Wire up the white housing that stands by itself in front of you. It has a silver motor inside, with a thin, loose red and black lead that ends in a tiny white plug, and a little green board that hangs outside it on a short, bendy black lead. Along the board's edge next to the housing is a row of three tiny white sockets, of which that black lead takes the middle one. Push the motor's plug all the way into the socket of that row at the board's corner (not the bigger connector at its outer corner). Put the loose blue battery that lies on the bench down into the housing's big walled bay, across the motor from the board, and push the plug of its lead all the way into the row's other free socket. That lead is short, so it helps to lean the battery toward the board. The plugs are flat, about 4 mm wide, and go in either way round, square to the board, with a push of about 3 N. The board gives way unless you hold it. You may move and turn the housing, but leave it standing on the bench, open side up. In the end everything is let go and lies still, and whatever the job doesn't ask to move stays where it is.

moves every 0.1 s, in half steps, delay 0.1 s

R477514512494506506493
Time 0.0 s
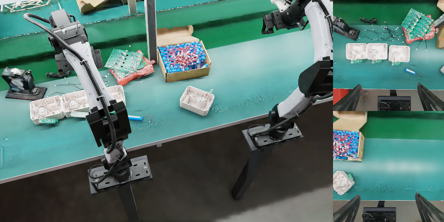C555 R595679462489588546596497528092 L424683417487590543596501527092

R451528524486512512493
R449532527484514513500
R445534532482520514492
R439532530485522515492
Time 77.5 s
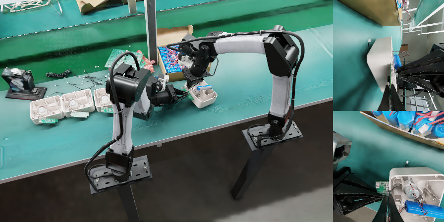C555 R518737442475597500584522550002 L517741437589524539527404499002

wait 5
L501496502
L501494502
L501494502
L502492504
L502492504
L502490504
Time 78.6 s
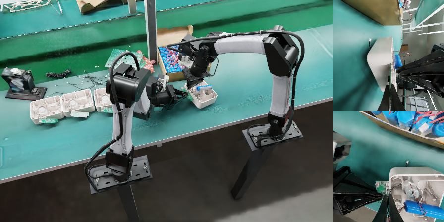C555 R518737442475597500584521550002 L517741437589525539527404499002

L502490504
L502490504
L500490504
L500490504
L502490504
L502490504
L502490504
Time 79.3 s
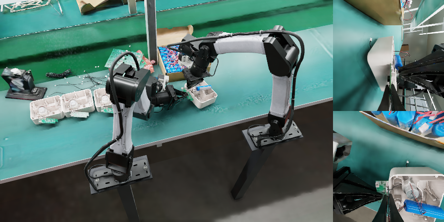C555 R518737442475597500584521550002 L517741437589525539527404500002

L500492504
L500496504
L500498504
hold
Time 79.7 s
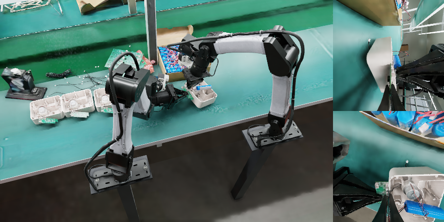C555 R518737442475597500584521550002 L517741437589525539527404499002

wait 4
L502500499
hold
L502496499
L503494501
L503494501
L503494501
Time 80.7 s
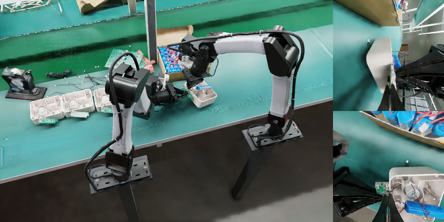C555 R518737442475597500584521550002 L517740437589524539527404499002

L502496499
L502496499
L502496499
L502496499
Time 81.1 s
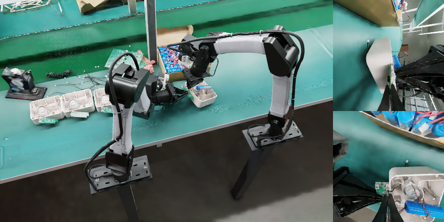C555 R518737442475597500584521550002 L517740437589525539527404499002

hold
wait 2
L503498496
L503498496
L503496496
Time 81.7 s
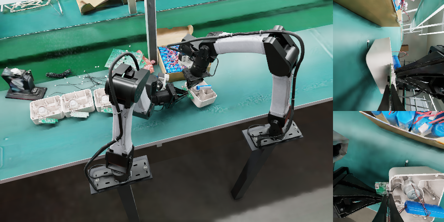C555 R518737442475597500584521550002 L517740437588525539527404500002

L503496496
L503496496
L503496496
L502496495
L502496495
L502496495
L502496495
L502496495
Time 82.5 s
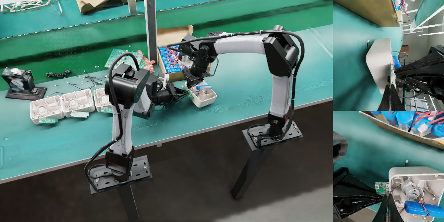C555 R518737442475597500584521550002 L517740438588525540528404500002

L502496495
L503498496
L503498496
L503498496
L503498496
L503498496
L503498496
L503498496
L503498496
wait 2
L503498496
R500502500 L502498495
R498504501 L504496495
R498506501 L503496496
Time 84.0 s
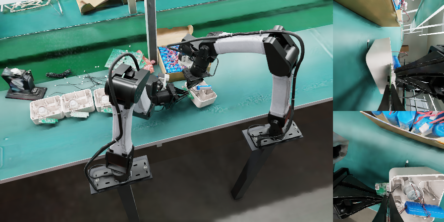C555 R518737442475597500584522550002 L517740437588525540528404500002

R498506501 L504496498
R499506503 L504496498
R499506503 L504496498
R501506502 L504496498
R500506500 L504496498
R500506500 L502496499
R500506500 L504496498
R500506500 L504496498
R500506500 L504496498
R500506500 L504496498
R500506500 L504498498
R500506500 L504498498
R500506500 L504498498
R500512500 L504496498
R497516499 L504494498
R497522499 L504492498
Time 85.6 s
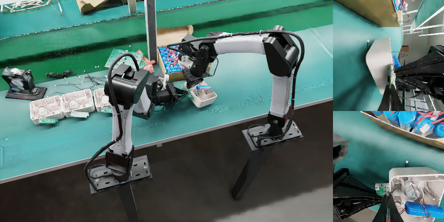C555 R518738442474597500583522551002 L517740437588526540528404501002

R496526497 L505488497
R496524497 L505488497
R498522496 L507488496504506498499
R500522496 L508486494504506498499
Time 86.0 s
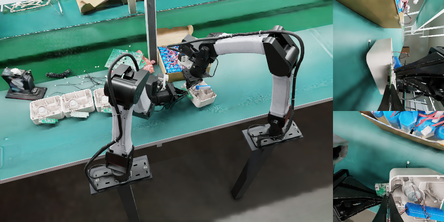C555 R517738442473596501583523551002 L517740437587527541529404502002

R500522496 L508486494505506497499
R501522497 L509486495505506497499
R501522497 L509488495505506497499
R500520496 L509488495505506497499
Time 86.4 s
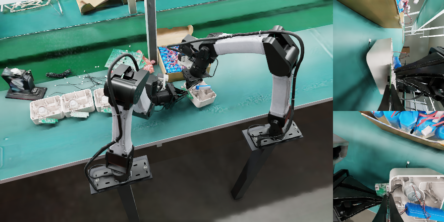C555 R517738442473596501583523551002 L517740437587527541529404503002

R501520497 L507488496505506497499
R501522497 L507488496504506498499
R500520496 L507488496504506498499
R500522496 L507488496504506498499
R501520497 L507488496504506498499
R501522497 L507488496504506498499
R501522497 L507488496504506498499
R500522496 L507488496504506498499
R498528496 L507484496504506498499
R495536496 L509480495505506497499
R495540496 L509478495505506497499
R495544496 L512474496505506497499
R495542496497500495498 L512474493505508497499
R497540495496500493498 L512472493506508494499
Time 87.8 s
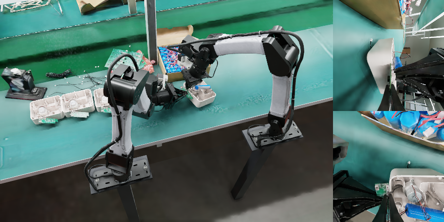C555 R517739442472596501583523550002 L516741438586529542530405505002

R502532495496500493498 L514474492508510494499
R503526494496500493498 L512478493508510494499
R504520495496500493498 L512480493508510494499
R504520495496500493498 L512480493509510495499
R506514494496500493498 L512486493509510495499
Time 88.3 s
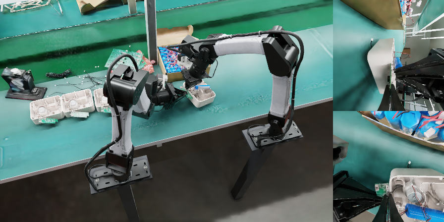C555 R516739442472596501583524550002 L516741438586529543530405505002

R507510496496500493498 L510490493507510496499
R507506496496500493498 L508492494507510496499
R505510497497500495498 L508494494505510497499
R505512497497500495498 L507496496505508497499
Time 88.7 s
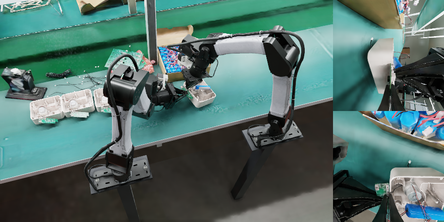C555 R517738442472596501583523550002 L516740437586528542529404504002

R504514498 L507498496505508497499
R504514498 L507498496505508497499
R504516498497500495498 L507500496504508498499
R504516498497500495498 L505500497504508498499
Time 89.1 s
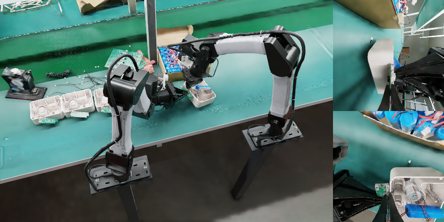C555 R517737442472596501583523550002 L516740437587527542529404502002

R504518498497500495498 L505500497504508498499
R504518498497500495499 L505500497502508499499
R504518498497500495498 L505500497502508499499
R504518498497500495499 L505500497504508498499
R504518498497500495498 L505500497504508498499
R504518498497500495499 L505500497504508498499
R504518498497500495499 L505500497502508499499
R504512498497500495499 L505500497502508499499
R504506498497500495499 L504500498504508498499
R504502498497500495499 L504500498504508498499
R503496501 L502502499502506499499
R503494501 L501504502
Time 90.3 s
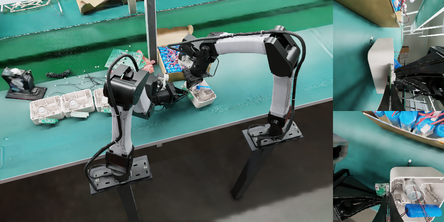C555 R518737441473596500583523550002 L517739437588526541528404501002

R502496504 L497506504
R498496505 L497506506
R499498507 L497508506
R498498508 L498508508
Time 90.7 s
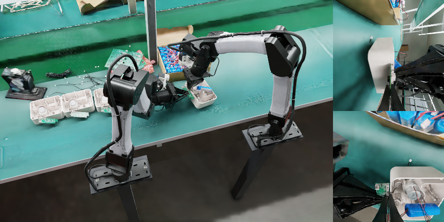C555 R518736441474597499584523550002 L517739436589525539527404500002

R498498508 L498508508
R498498508 L498506508
R497498506 L497506506
R497498506 L497506506
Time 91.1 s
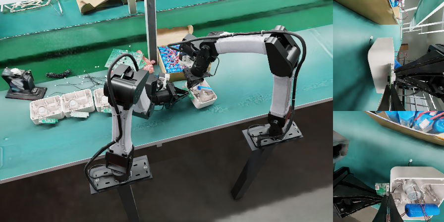C555 R518736441474597499584523550002 L517739436589525538527404499002

R497498506 L497506506
R497498506 L497506506
R496498505 L496504505
R496498505 L496504505
R496498505 L496504505
R496498505 L496504505
R496498505 L496504505
R496498505 L497504504
R496498505 L497504504
R496498505 L497504504
R496498505 L497504504
R496498505 L497504504
R496498505 L497504504
R496498505 L496504502
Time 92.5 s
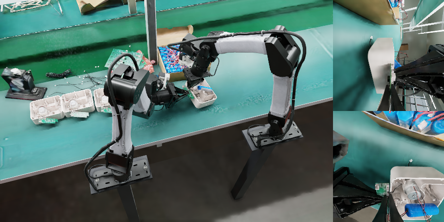C555 R518736441475597500584522550002 L517739437589525538527404499002

R496498502 L498504501
R496498502
hold
hold
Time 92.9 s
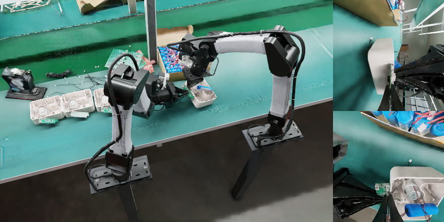C555 R518736442475597500584522550002 L517739437589525539527404499002

hold
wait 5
R500494500
R502490499
R502488499
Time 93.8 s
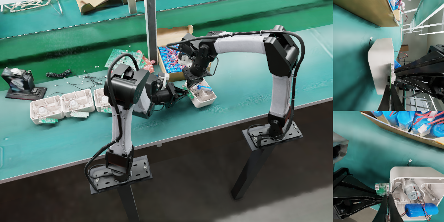C555 R518736442475597500584521550002 L517739437589525539527404499002

R502486499
R502486499 L499504498
R502488499 L499504498
R500488500 L497504499
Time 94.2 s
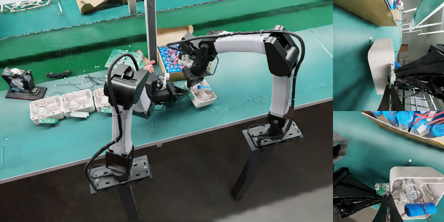C555 R518736442476597500584521550002 L517738437589524539527404498002

R500488500 L497504499
R500488500 L497504499
R500488500 L497504499
R500490500 L497504499
R500490500 L497504499
R500490500 L497504499
R500490500 L497504499
R500490500 L497504499
R500490500 L497504499
R500492500 L498504501
R500492500
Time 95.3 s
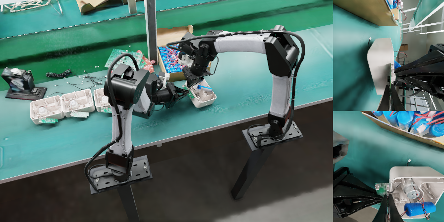C555 R518736442476597500584521550002 L518738437589524538527404498002

R500494500 L496504502
L494504506
L492504506
L492504506
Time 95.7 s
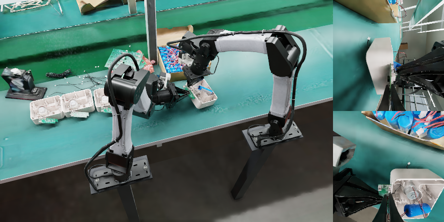C555 R518734442475597500584522550002 L518738436590524537526404498002

L492504506
L490500507
L488498507
L491496505
L492492506
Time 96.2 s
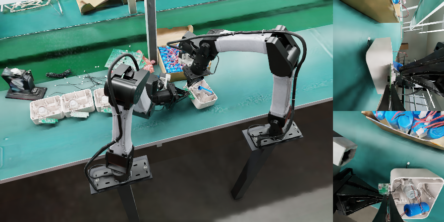C555 R518734442475597500584522550002 L518739436590525537527404500002

L492492506
L492492506
L492494506
L492494506
L492494506
L493496504
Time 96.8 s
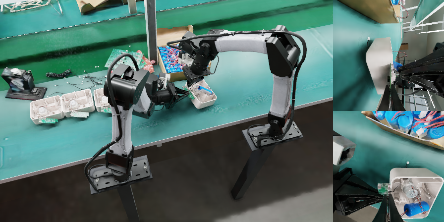C555 R518734442475597501584522550002 L518738436589525537527404500002

L496498502
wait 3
L498500501
L495500503
L496500502
L496500502
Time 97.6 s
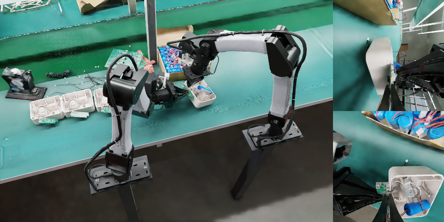C555 R518734442475597501584522550002 L517738437589525538527404499002

L500496500
L502492499
L502494499
L503496501
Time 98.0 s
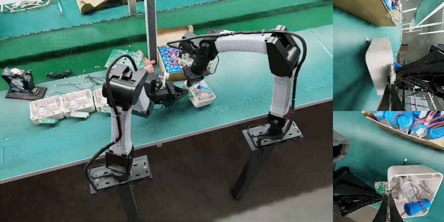C555 R518734442475597500584522550002 L517737437589525539527404499002

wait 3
L505500502
L505498502
L505496502
L505494502
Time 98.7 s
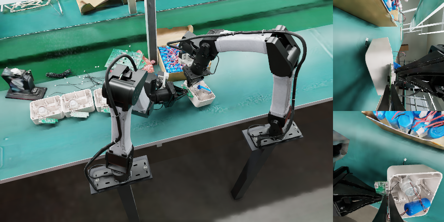C555 R518734442475597500584522550002 L517737437589525539527404499002

L507494501
L505494502
L505494502
L505494502
L504494503
L504494503
L504494503
L504494503
L504494503
L504496503
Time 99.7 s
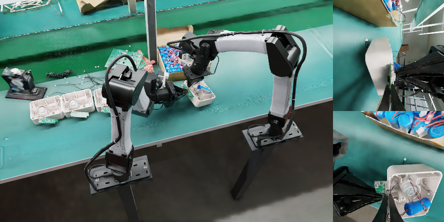C555 R518735442475597500584522550002 L517737437589525539528404499002

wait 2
L500502500
L500506500
L502506499
L504506495
L503508496
L503508496
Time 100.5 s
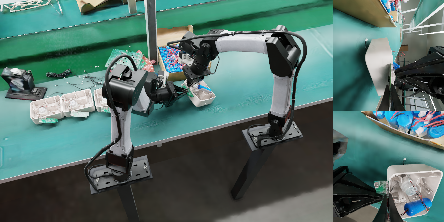C555 R518734442475597500584522550002 L517737438589525539527404499002

L502508495
L502508495
L502508495
L502508495
L502510495
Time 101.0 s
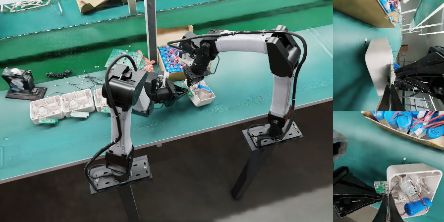C555 R518734442475597501584522550002 L517737438589525540527404499002

L502508495
L502508495
L502508495
L502508495
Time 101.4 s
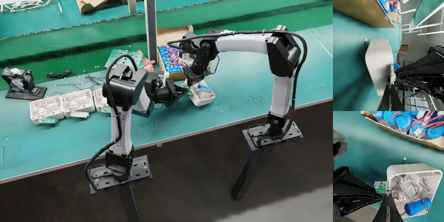C555 R518734442475597501584521550002 L517737438589524540527404498002

L502508495
L500506496
L498506496
L498506496
L498506496
L498506496
L498506496
L498506496
L498506496
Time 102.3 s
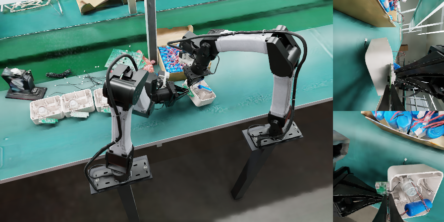C555 R518734442475597501584522550002 L517737438589524539527404498002

L498504496
L499504498
L497504499
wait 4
L500502500
hold
R500502500 L500500500
R498504501 L502496499
R498506501 L502494499
R498510501 L502492499
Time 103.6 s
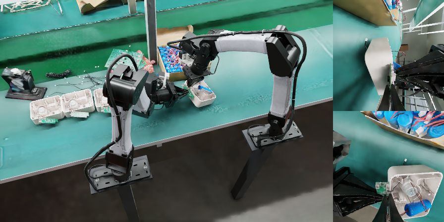C555 R518735442475597500584522550002 L517738437589525539527404499002

R499508503 L503490501
R501506502 L503488501
R500504500 L503486501
L503486501
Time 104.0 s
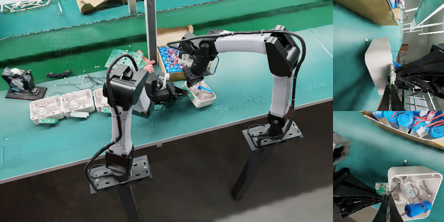C555 R518735442475597500584522550002 L517738437589525538527404500002

L503486501
L504486503
L502486504
L500486504
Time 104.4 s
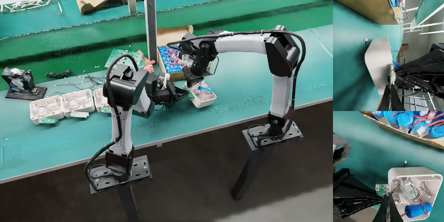C555 R518736442475597500584522550002 L518738436589526538528404500002

L500488504
L500488504
L500490504
L501490502
L502490504
L501490502
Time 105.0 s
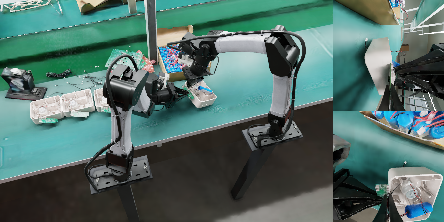C555 R518736442474597500584522550002 L517738436589526538528404501002

L501490502
L501490502
L501492502
L501492502
L501492502
L501492502
L501492502
L501492502
L501494502
L501494502
L501494502
L501494502
L501494502
L501494502
L501494502
L501494502
L501494502
L501494502
L501496502
L501496502
L500496504
L498496505
L499494507
L499494507
L499494507
L501494506
L501494506
L501494506
L501494506
L501494506
L501494506
L501494506
L501494506
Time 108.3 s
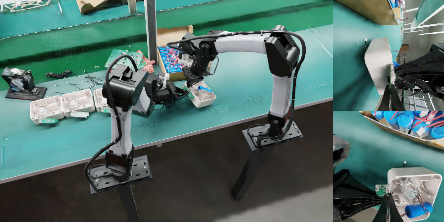C555 R518735442474597500584522550002 L517738436589526538528404501002

L501494506
L501494506
L500496504
L500498504
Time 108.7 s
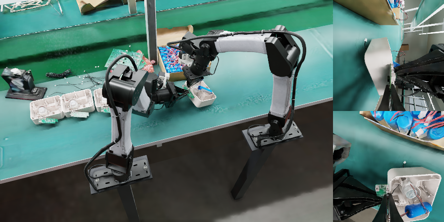C555 R518735442474597501584522550002 L517738437589526538528404501002

R502504499 L500498504
R502504499 L500498504
R501504497
R501506497
R501506497
R501506497
R501506497 L498504501
R501506497 L498508501
R501506497 L496512502
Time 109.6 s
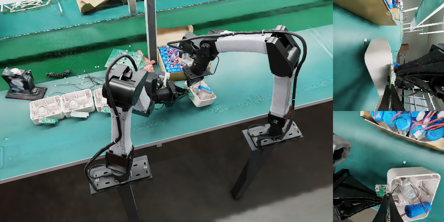C555 R518735442474597502584521550002 L517737437589525538527404500002

R501508497 L495514503
R500510496 L495516503
R500512496 L496518502
R502512495495498498499 L496518502
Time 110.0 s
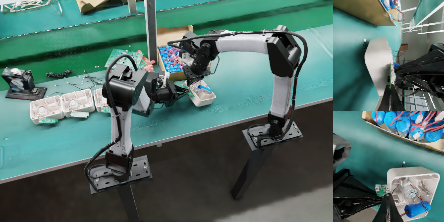C555 R518734443474596503584522550002 L517737437589524538527404499002

R502512495495498498499 L496518502
R502512495495498498499 L496518502
R502512495495498498499 L498516501
R501512493495498498499 L497516499
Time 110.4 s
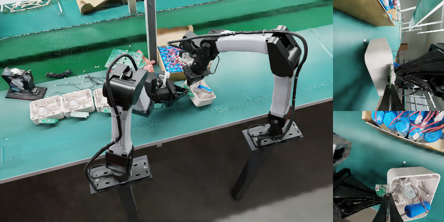C555 R518734443474596503584521550002 L517737437590524537526404498002

R501512493495498498499 L497516499
R501512493495498498499 L497514499
R501512493495498498499 L497514499
R501512493495498498499 L496514497
R501510493495498498499 L496512497
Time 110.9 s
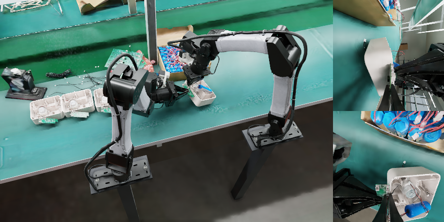C555 R518734443474597503584521550002 L517737438590524537526404498002

R499506494 L497510499
R499506494 L497508499
R499504494 L497506499
R499502494 L496504497
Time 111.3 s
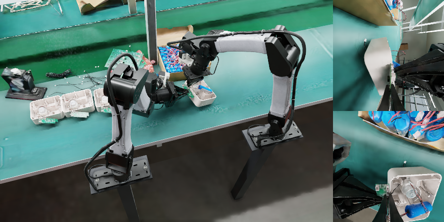C555 R518735443475597502584521550002 L517738437590524537527404498002

R500502496 L498502496
R500502496 L498502496
R500500496
hold
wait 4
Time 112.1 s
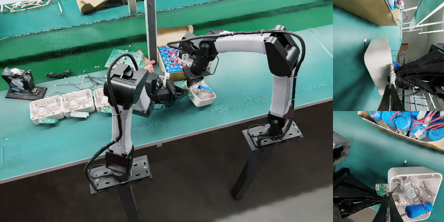C555 R518736443475597501584522550002 L517738437589525537527404499002

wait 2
R499496503
R499496503
R498496501
R499496503 L501498497
R499496503 L501496497
R499496503 L501494497
R499498503 L502494499
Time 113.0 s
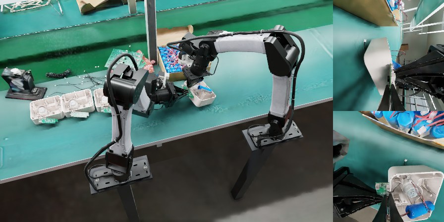C555 R518736442474597499584522550002 L517738437589525538527404499002

R499500503 L502494499
R501504502 L502494499
R500506500 L504492500
R501506502 L503492501
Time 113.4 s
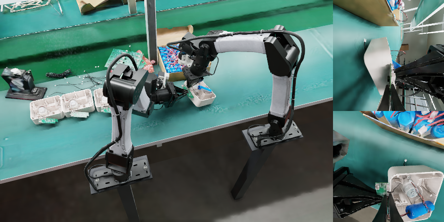C555 R518736442474597499584523550002 L517738437589525538528404500002

R501506502 L503492501
R501506502 L504492500
R501506502 L504492500
R501506502 L503494501
